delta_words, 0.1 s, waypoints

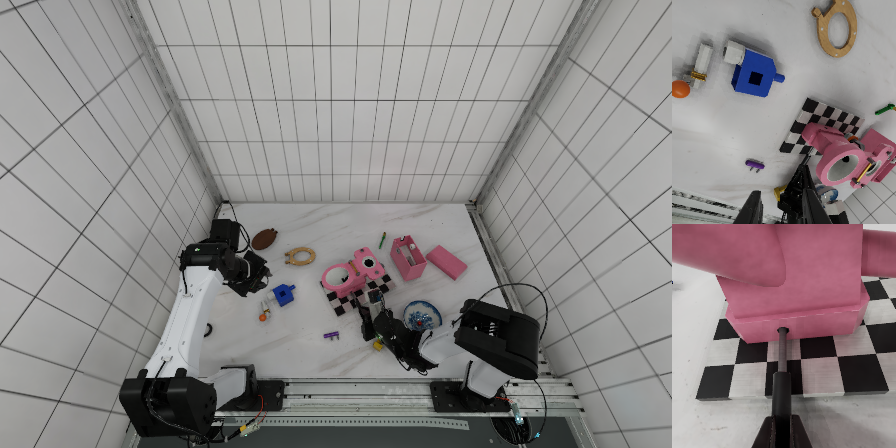R 84 849 349, -47 49 73, 88 19 44, 11. L -196 670 368, 34 89 30, 49 -44 75, 25. Camera 882, 0 76 64, 100 0 0

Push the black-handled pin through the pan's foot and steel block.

R left 3 away 6 ccw 1 close 11 L right 0 tipnear 1 open 1
